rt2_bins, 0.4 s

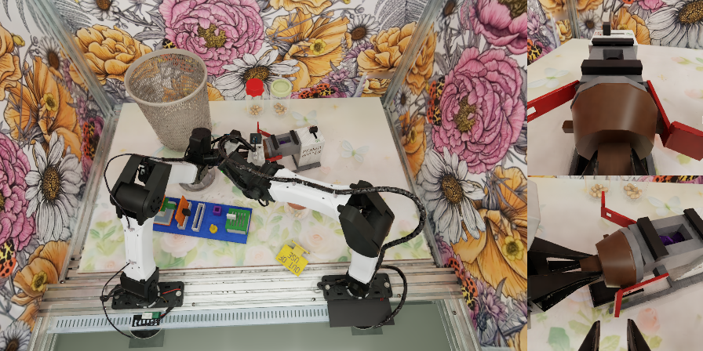R 340 -29 162, 77 -11 -63, -9 -99 7, 23. L 420 -6 108, 23 -95 -22, -97 -23 -1, 22. Camera -155 -19 937, 51 -2 -86, -4 -100 0

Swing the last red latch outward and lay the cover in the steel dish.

0 141 113 103 131 145 119 196 128 128 128 128 128 128 217
